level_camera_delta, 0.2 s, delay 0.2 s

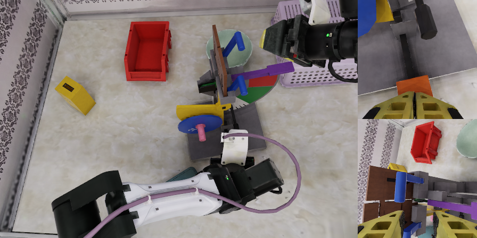R 104 525 376, -71 57 42, 67 72 15, 27. L 31 798 246, 5 74 67, 100 1 -9, 0. Camera 853, -12 91 41, 99 13 0

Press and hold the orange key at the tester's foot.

R487485500495509511501 L500500500500500500500
